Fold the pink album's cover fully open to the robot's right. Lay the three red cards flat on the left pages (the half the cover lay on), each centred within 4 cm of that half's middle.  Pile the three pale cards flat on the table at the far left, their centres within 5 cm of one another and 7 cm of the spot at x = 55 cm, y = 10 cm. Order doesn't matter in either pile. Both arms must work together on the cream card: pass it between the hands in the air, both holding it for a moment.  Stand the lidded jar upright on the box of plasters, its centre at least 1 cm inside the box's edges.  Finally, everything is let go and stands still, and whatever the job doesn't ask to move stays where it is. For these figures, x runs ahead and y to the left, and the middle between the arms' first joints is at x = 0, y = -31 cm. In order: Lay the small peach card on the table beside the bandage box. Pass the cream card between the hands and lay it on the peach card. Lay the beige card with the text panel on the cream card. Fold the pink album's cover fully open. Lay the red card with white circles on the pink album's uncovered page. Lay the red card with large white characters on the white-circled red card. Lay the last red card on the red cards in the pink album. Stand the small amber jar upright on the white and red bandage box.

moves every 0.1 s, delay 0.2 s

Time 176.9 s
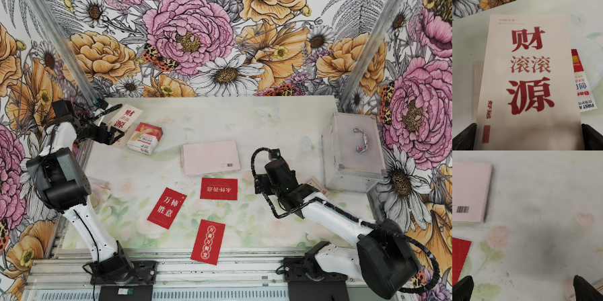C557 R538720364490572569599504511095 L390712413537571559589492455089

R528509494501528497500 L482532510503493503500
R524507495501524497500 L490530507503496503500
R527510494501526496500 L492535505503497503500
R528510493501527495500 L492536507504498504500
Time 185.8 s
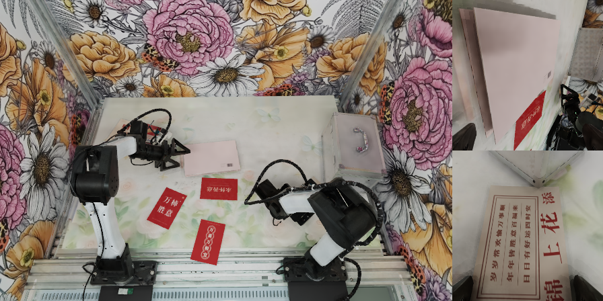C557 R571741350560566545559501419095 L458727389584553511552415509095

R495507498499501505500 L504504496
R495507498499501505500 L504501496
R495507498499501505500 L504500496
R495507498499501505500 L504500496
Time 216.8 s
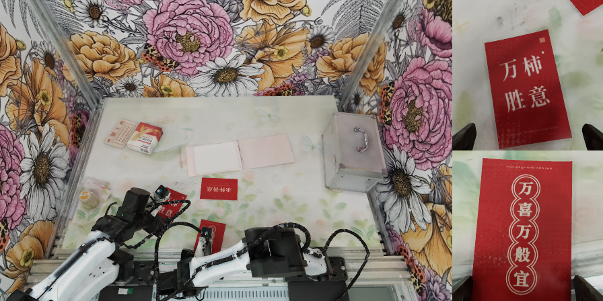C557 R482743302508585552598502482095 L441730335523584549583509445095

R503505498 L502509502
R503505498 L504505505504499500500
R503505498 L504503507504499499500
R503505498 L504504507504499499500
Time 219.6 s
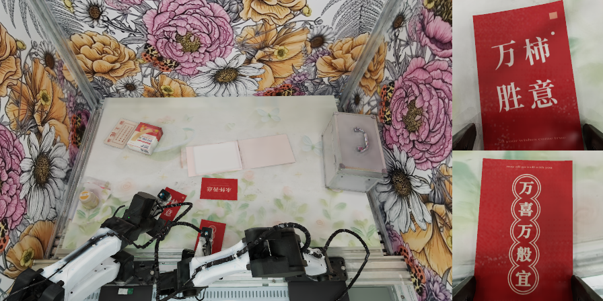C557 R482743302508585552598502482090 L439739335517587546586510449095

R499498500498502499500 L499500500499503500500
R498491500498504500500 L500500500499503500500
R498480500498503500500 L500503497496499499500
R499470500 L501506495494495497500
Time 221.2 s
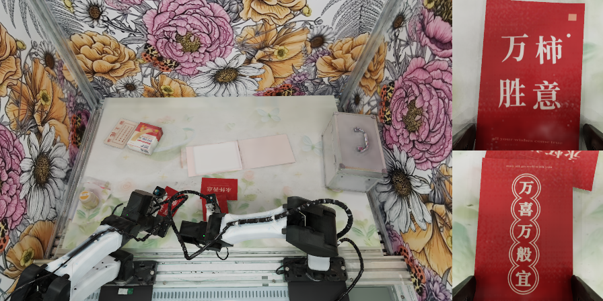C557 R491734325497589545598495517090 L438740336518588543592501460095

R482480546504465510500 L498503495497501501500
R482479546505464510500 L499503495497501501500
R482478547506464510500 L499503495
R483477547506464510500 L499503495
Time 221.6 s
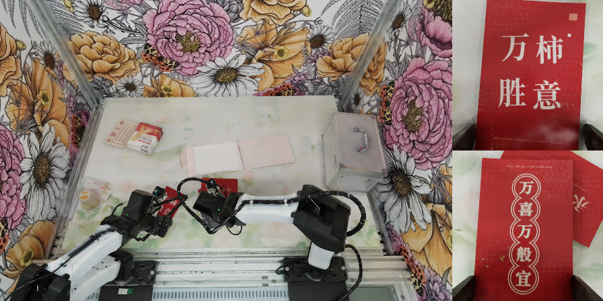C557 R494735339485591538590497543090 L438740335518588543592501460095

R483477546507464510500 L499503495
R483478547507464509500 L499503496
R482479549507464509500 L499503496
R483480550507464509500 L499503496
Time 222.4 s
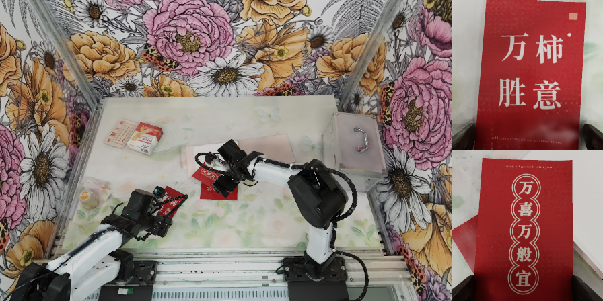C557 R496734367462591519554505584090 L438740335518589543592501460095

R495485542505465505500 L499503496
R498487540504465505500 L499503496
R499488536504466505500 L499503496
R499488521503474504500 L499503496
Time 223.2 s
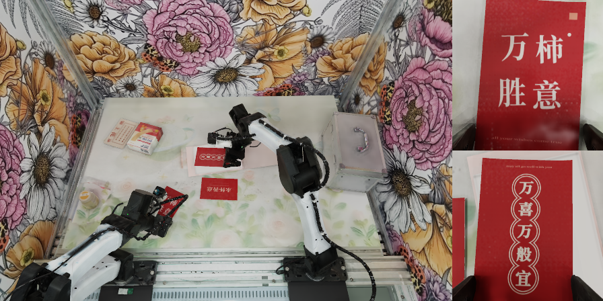C557 R498734393454589498505505600090 L438740335518589543592501460095

R501498507502489503500 L499503496
R499498503502492503500 L499503496
R496498502502494504500 L499503496
R494499504503495504500 L499503496
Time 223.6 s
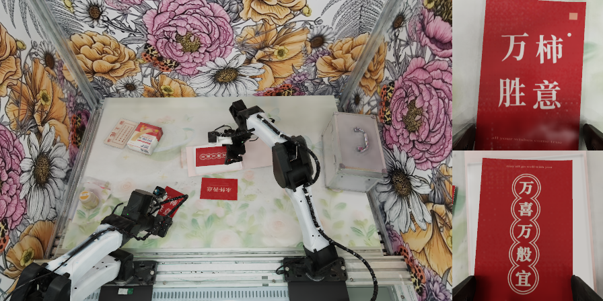C557 R499736397454588492493506600090 L438740335518589543592501460095

R494499506503496504500 L499503496
R494499507504497504500 L499503496
R494501508504497504500 L499503496
R495500507504498503500 L499503496
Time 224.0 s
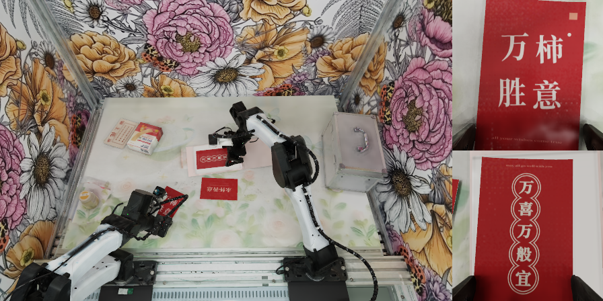C557 R499739395454588489489507599090 L438740335518589543592501460095

R496499507504498503500 L499503496
R496498506503499502500 L499503496
R496498506503499502500 L499503496
R497498506503499502500 L499503496
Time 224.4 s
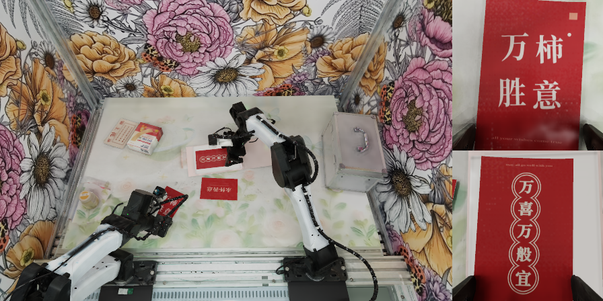C557 R498739396453588489488506599090 L438740335518589543592501460095

R496497506503499502500 L499503496
R497497506503499502500 L499503496
R497497505503499502500 L499503496
R498497504 L499503496
R498497503 L499503496
R499497502 L499503496
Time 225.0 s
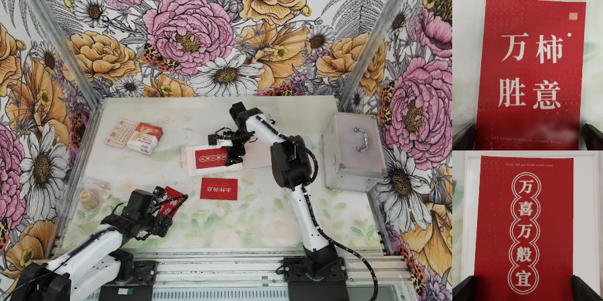C557 R498740397453588490487505599090 L438740335518589543592501460095

R499497501 L499503496
R499497501 L499503496
R499497500 L499503496
R499497500 L499503496
R500498500 L499503496
R500498500 L499503496
R500498500 L499503496
R500498500 L499503496
R500498500 L499503496
L499503496
L499503496
L499503496
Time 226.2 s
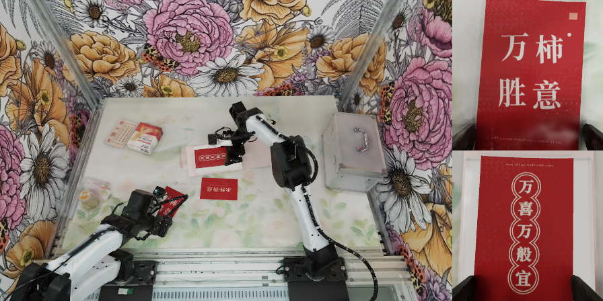C557 R498739397452587491487503599090 L438740335518589543592501460095

L499503496
L499503496
R500498500500500500514 L499503496499501501495
R500498500500500500507 L499503496498501501495
R500498500500500500505 L499503496498501501494
L498503496498500501494
R500488500 L498503496499500501495
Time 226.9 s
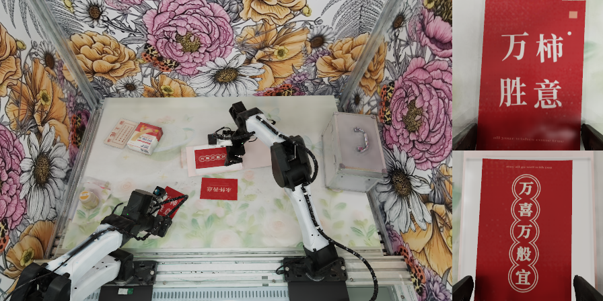C557 R498739397452587491487503599095 L438740335518589542591501460090

R500477500 L498504496499500501495
R500463499 L498504496498500501507
R501455497 L498504496
R503456494498501500500 L498504496
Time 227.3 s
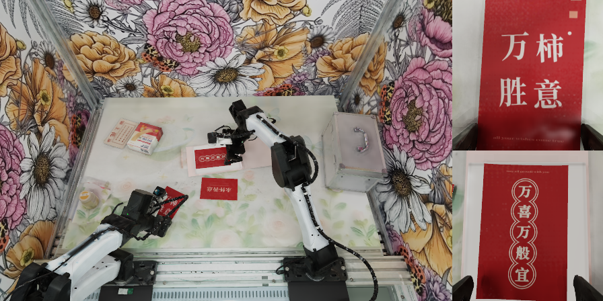C557 R497736398452587491487503599095 L438740335518589542591501459090

R506466478497504503500 L498499498501502500500
R509476462495507506500 L498495499503504499500
R509481453495509509500 L499490501505506499500
R503481462500511513500 L500485501505504499500
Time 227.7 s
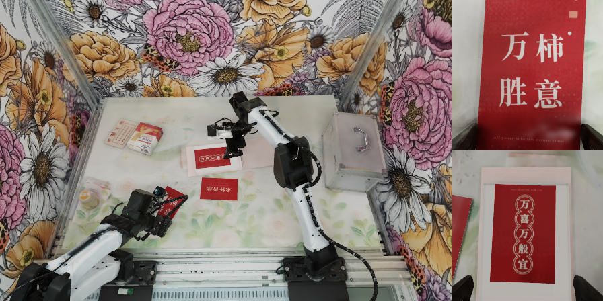C557 R498726395451586490488504599095 L438740335518589542591501459090

R499485468503512514500 L502479504505503498500
R498491469503513514500 L504472509506502498500
R495492482503510512500 L505472515508501497500
R495494483503510512500 L511466526509504497500
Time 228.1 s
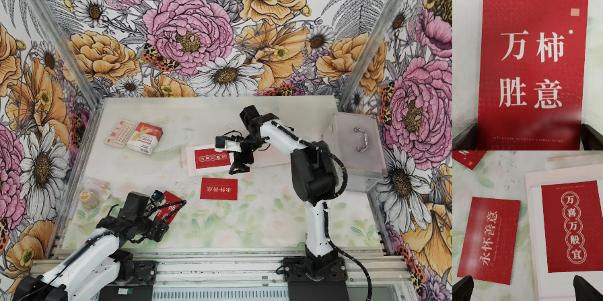C557 R503723377443582490497510599095 L436740330518591537589500455090

R495497479503510513500 L516463534510507496500
R499501468502511513500 L520457542511509496500
R496507478503509511500 L524465549511513495500
R492514493504506509500 L528473553511516495500
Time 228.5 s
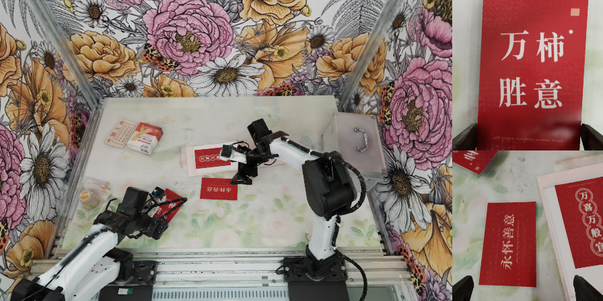C557 R505724367435576496507511599095 L438734332519592535587500452090

R490519503504504507500 L529479555512517495500
R492527504503503505500 L532477561514518494500
R493534503502502503500 L534474566516519493500
R494536502 L534474566517518492500
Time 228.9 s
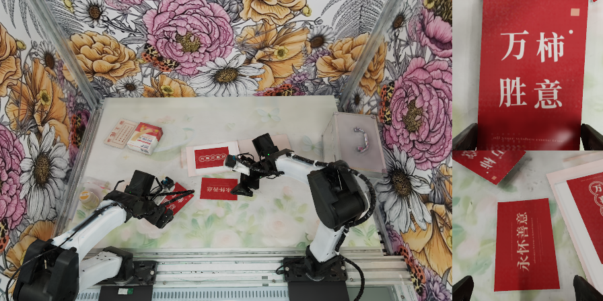C557 R505728362430571502512509599095 L443733340523594525580497440090

R495525502 L534476565516519492500
R495513502 L533478562515519493500
R495505502 L532478561514519493500
R496505500 L532478560514519493500
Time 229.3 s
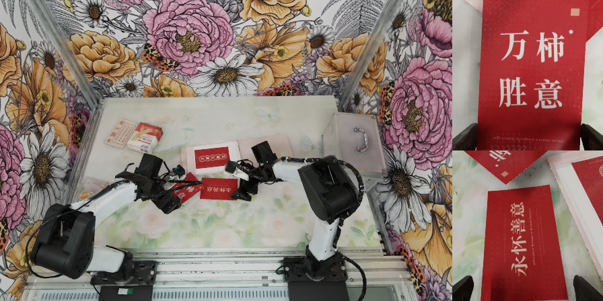C557 R504737362429570503513509599095 L451732353530593522568495427090

R497506498 L533479558513520493500
R497506497 L531481554511519494500
R498507497 L531483553510519494500
R500506497 L531484550509520495500
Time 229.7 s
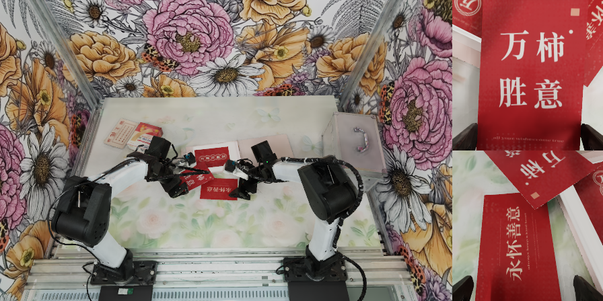C557 R504736363428569505513507599095 L458730367536591518554496416090

R501504499 L531484548509520495500
L531485547508520495500
L530486545507520495500
L530488542507519495500
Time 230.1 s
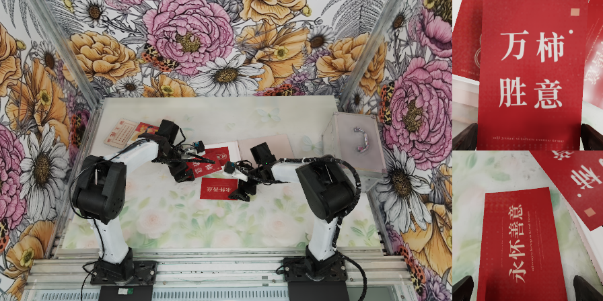C557 R503738363428570504513508599095 L465729380541591513538496408090

L524489529506514495500
L520496520505511495500
L517501517505509495500
L517503520506508495500
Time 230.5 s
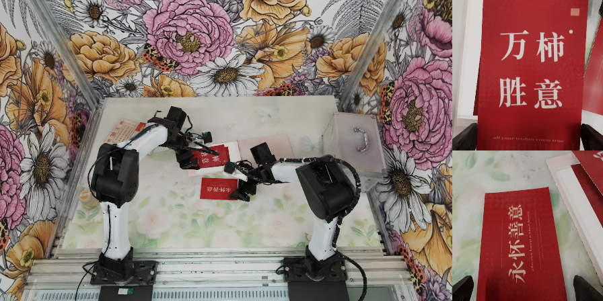C557 R503738363428570504513508599095 L471729390543590507524497403090

L517503521507507495500
L516500519508505495500
L515497518508504494500
L514497517508503494500
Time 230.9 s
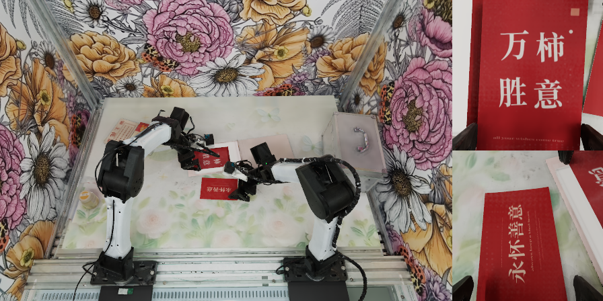C557 R503738363428570504513508599095 L472734392543590502518494402090

L513498518509502494500
L513499519509501494500
L513499518509501494500
L512499516508501495500
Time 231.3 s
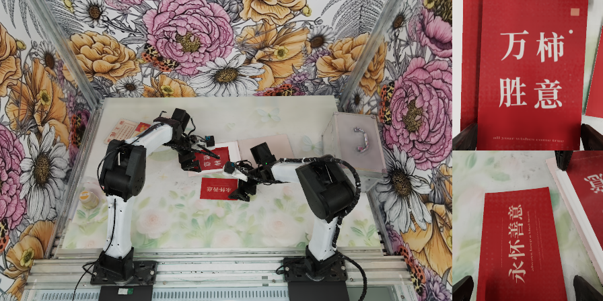C557 R503738363428570504513508599095 L472736391543590501516493401090

L511499514507501495500
L511497514507501495500
L511496514507501495500
L511496514507501495500
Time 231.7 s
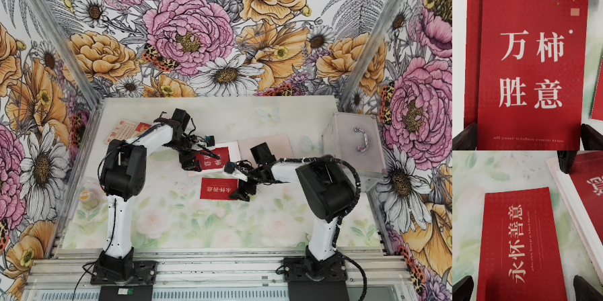C557 R503738363428570504513508599095 L473736392544590502516495401090

L511496514507501495500
L510496512506501496500
L508497510505501497500
L506497507503501498500
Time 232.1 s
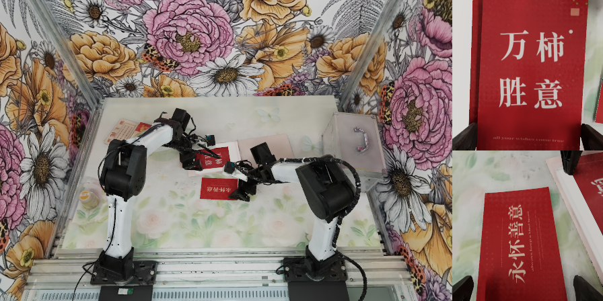C557 R503738363428570504513508599095 L474736394545589504515497401090

L503498505
L501497504
L500496504
L500496503
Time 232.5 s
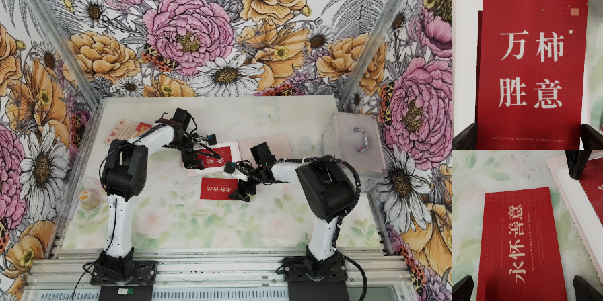C557 R503738363428570504513509599095 L476736395547588506514499401090

L500497502
hold
hold
hold
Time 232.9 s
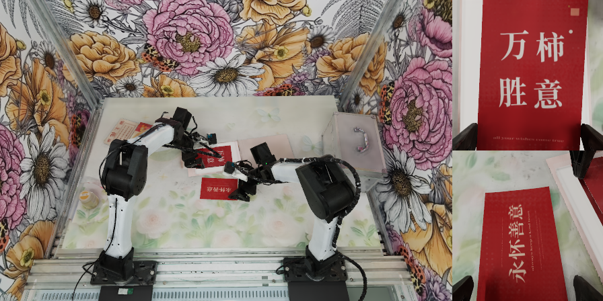C557 R503738362428570504513509599095 L476736396548588507514500401090

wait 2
R501502499 L499500499500499500514
R502505498 L499500500500499500506
R502509497500500499500
R503513496498500498500
R502511494 L500491499
R502507493 L499481499
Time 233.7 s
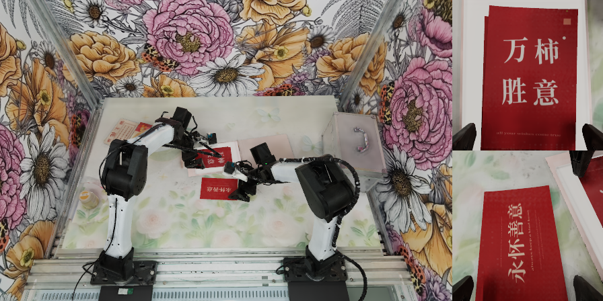C557 R503739362429570503513509599095 L476735396548588507514500401094

R501504492 L500466499500500500495
R501503491 L500452501501500500495
R501503490 L500451500502500499494
R501503489 L497447497501499499494
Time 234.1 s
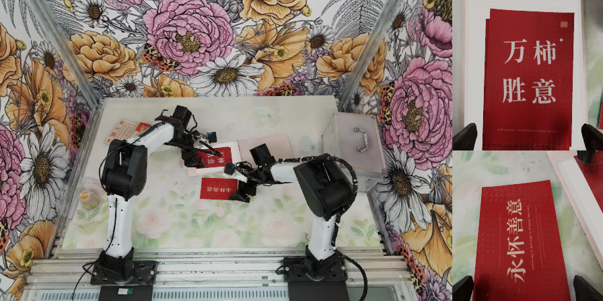C557 R504741362429570503513509599095 L476733396547588506514499401092

R501503487 L494443493501498500494
R502503487 L494446493501498500494
R502503487 L482456486502494499494
R502502489 L469468480501489499494
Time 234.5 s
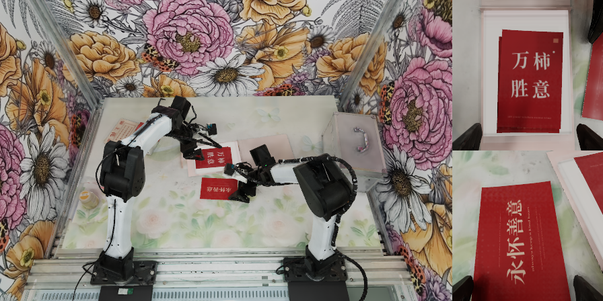C557 R503741362429570504513507599095 L476721396547588506514499401083

R502502489 L460477477500485500494
R502503488499499499500 L457482482502483500494
R503505488500498498500 L459486485504483500494
R503505490501497498500 L459489484504483500500
